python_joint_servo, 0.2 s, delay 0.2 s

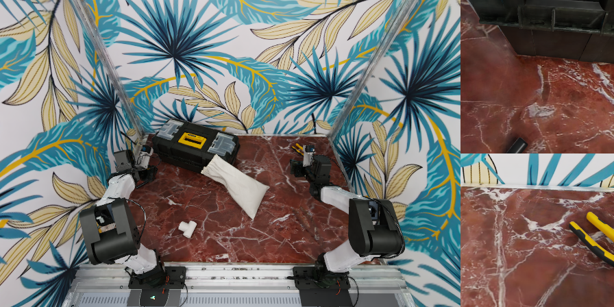R joints 0 91 43 24 -4 -1, 454 -289 128, 90 8 -43, 8 -100 -2, 74. L joints 21 89 57 -16 20 26, 405 399 122, 69 -8 -71, -19 -98 -7, 46. Camera -104 48 868, 63 -1 -78, 0 -100 2
right.servo_j([-0.001, 1.592, 0.747, 0.416, -0.078, -0.018])
right.gripper.move(0.074)
left.servo_j([0.371, 1.561, 0.997, -0.280, 0.346, 0.455])
left.gripper.move(0.046)

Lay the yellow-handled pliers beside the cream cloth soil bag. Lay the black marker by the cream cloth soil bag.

right.servo_j([-0.188, 1.965, 1.540, -0.519, -0.366, -0.412])
left.servo_j([0.552, 1.822, 1.535, -1.068, 0.296, 0.865])
